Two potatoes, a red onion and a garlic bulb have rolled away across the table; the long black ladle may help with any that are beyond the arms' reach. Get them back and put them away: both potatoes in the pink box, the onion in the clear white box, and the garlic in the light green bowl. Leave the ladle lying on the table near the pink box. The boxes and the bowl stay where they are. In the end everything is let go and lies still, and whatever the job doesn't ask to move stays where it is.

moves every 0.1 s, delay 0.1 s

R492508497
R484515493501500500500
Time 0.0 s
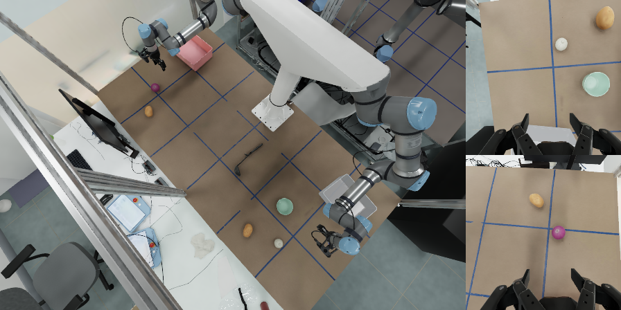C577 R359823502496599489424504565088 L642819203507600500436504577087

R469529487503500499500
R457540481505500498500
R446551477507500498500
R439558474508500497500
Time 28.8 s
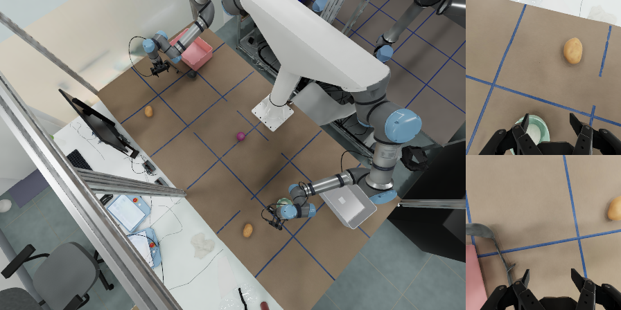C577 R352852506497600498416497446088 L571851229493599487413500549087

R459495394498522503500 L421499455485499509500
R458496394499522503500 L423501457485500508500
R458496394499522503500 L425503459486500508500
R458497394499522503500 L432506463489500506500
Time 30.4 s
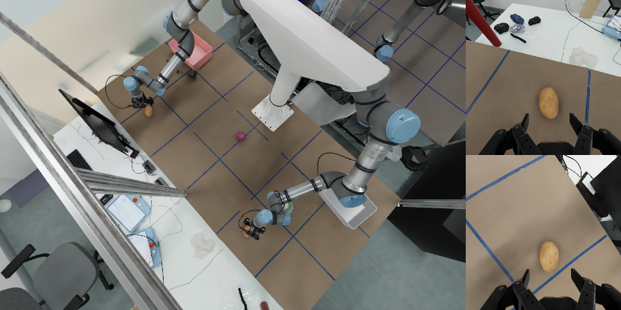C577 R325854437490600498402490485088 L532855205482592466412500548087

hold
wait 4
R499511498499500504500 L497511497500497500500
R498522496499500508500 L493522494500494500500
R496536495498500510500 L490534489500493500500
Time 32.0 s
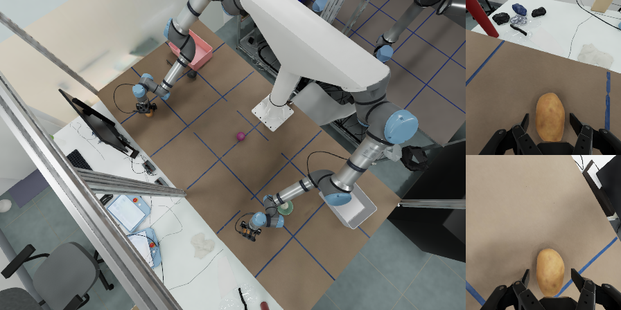C577 R322872435481598497403480486088 L528872199484592465409500542087

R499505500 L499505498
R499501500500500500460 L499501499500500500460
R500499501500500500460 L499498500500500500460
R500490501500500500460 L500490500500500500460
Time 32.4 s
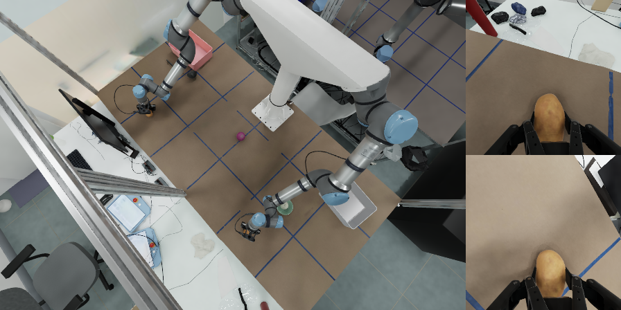C577 R321875435481598497403480486059 L527874198484592465409500542060

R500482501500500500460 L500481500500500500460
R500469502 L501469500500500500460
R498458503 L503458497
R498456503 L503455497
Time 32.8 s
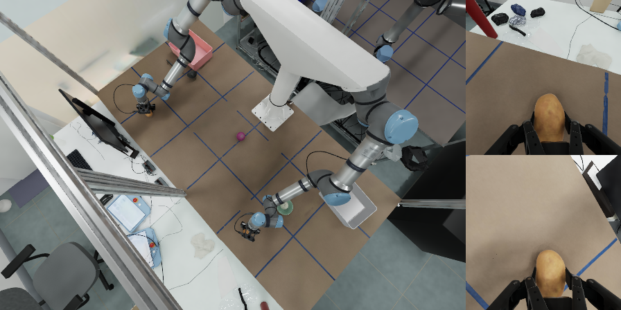C577 R322871434481598497403481486059 L526871199484592465409500542060

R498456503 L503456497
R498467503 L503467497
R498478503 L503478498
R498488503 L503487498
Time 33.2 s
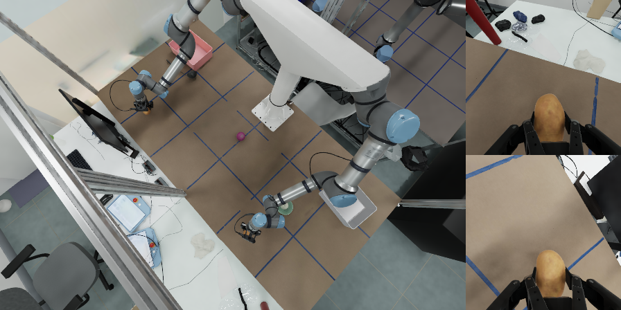C577 R322862434481598497403480486059 L526862199484592465409500542060

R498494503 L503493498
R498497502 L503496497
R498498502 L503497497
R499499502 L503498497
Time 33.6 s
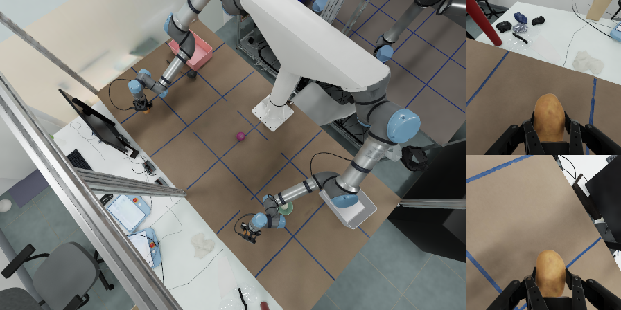C577 R322859435481598497403480486059 L527859199484592465409500542060

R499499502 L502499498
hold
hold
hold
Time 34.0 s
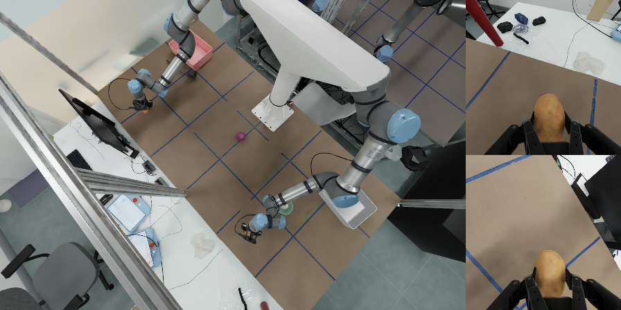C577 R321859435481598497403480486059 L527858198484592465409500542060

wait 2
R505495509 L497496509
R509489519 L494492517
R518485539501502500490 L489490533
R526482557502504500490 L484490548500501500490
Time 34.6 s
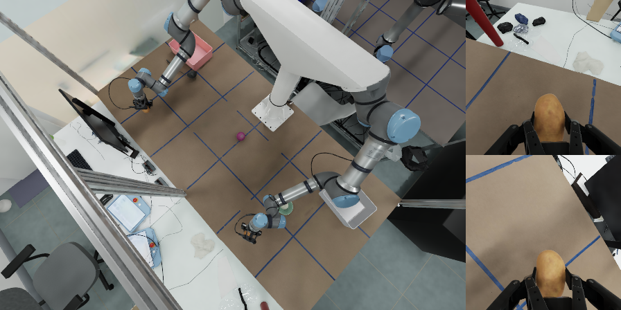C577 R322858437481598497403480486059 L527857199484592465409500542060

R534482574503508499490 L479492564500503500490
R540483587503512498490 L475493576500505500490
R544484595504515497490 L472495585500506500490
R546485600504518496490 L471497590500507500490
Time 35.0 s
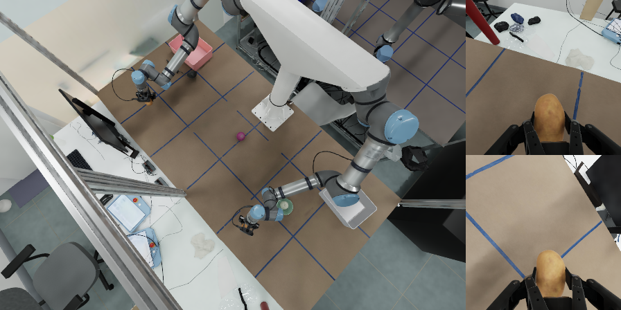C577 R329854453481598500402481491059 L522855213483592465410500543060

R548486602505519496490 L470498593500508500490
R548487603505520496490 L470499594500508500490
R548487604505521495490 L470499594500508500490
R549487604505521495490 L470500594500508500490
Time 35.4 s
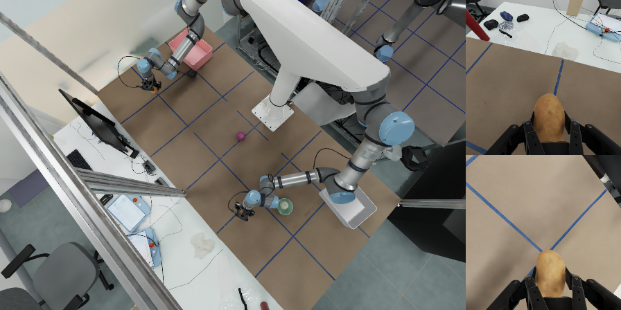C577 R340850478485599506401485506059 L514854234481592466413500549060

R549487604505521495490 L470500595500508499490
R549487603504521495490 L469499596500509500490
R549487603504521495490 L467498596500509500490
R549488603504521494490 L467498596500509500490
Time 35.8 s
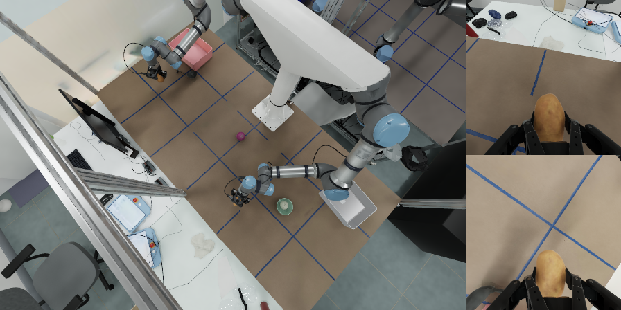C577 R350848500490599512403488521059 L508854253479592467416500554060

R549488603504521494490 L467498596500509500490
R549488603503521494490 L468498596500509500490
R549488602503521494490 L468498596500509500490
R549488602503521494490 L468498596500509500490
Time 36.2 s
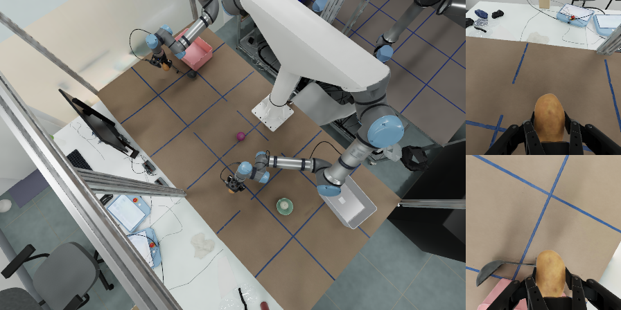C577 R363844529498599516408492539059 L500854278477592469420501560060

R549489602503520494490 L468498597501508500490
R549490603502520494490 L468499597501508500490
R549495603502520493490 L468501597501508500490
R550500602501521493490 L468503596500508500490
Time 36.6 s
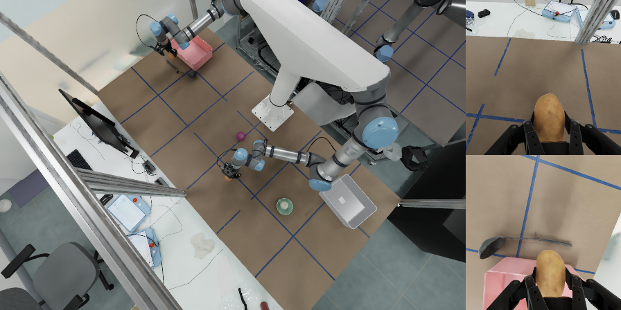C577 R373842551505598518415494552059 L493854298475592470424501565060

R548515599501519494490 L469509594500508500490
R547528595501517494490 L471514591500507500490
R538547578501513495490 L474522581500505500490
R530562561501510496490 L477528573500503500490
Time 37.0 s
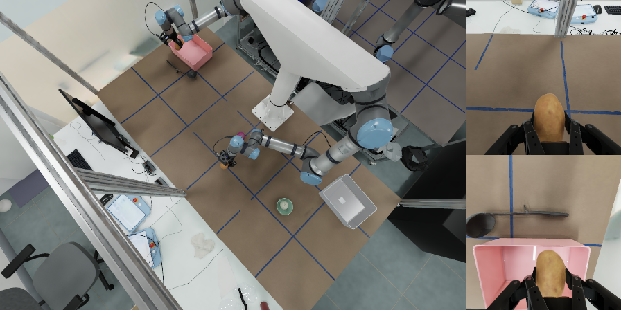C577 R384843575513597518425498566059 L485855320473592472429500570060

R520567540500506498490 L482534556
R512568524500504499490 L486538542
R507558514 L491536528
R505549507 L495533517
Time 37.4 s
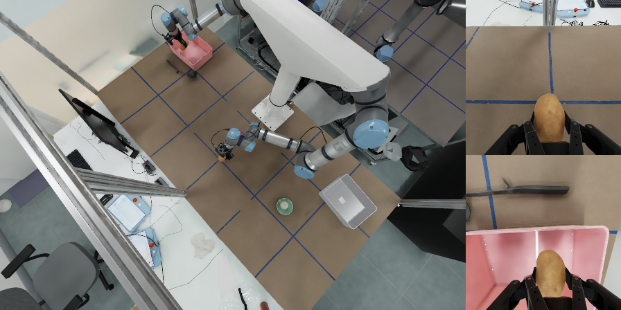C577 R391859589517597517430500572059 L480864336473592472430501572060

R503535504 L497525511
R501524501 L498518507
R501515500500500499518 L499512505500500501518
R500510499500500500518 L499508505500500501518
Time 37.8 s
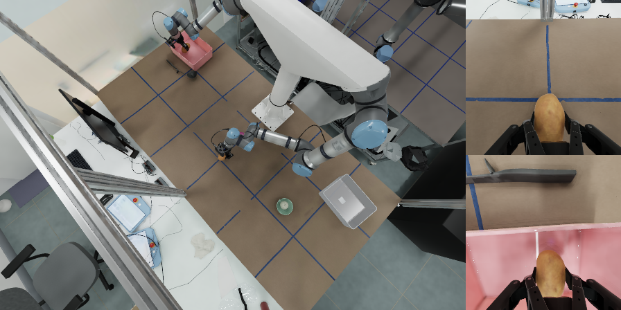C577 R392869591517597517431500572059 L479870339473592472430501572060

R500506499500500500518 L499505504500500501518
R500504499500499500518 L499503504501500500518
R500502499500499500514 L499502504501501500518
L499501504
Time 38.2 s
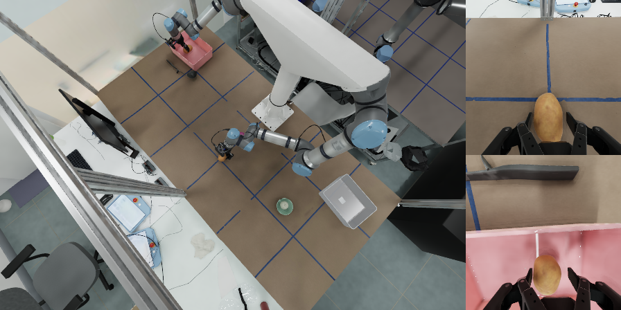C577 R392871591517597517431500572077 L479872339472592472430501572077

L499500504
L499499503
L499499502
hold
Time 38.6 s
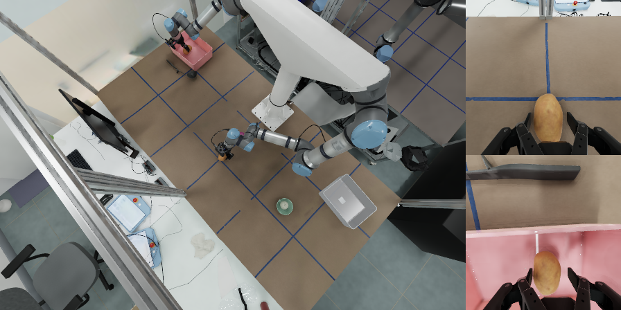C577 R392871591517597517430500572077 L479872339472592473431500572078

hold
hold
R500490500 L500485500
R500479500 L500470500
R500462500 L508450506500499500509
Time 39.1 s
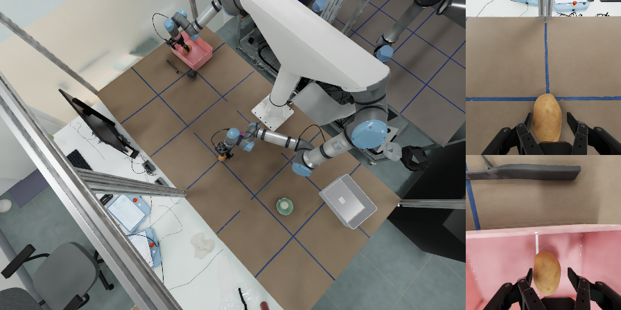C577 R391870591517597517430500572077 L479871340472592474431500572078

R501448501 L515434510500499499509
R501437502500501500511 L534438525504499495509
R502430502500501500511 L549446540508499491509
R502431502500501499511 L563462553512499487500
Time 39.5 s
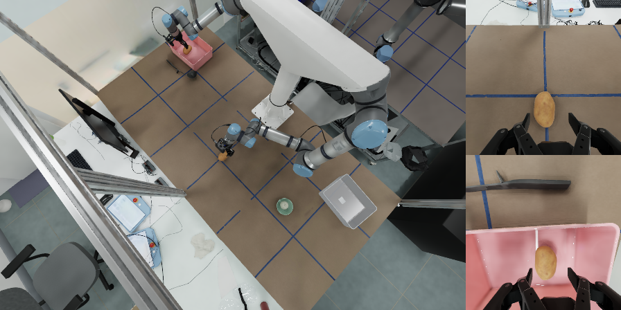C577 R391860590517597517430500572077 L482857344473593475431500572085

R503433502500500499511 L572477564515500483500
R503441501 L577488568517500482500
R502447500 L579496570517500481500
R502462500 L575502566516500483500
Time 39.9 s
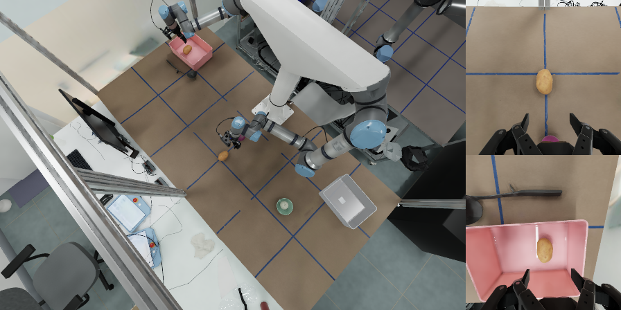C577 R391844591518597517431500572088 L497850359485598486431500572087

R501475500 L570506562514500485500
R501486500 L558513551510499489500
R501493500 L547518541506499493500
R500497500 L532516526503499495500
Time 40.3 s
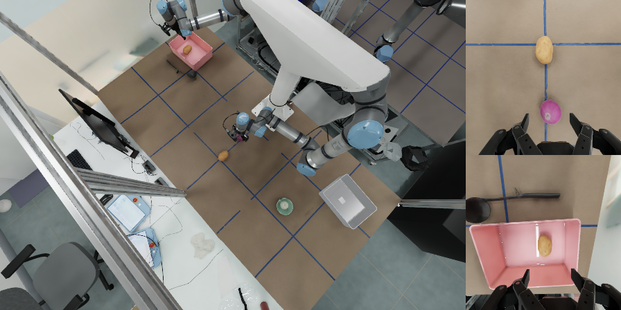C577 R392837591518597517430500572088 L513851374497600498431499572087

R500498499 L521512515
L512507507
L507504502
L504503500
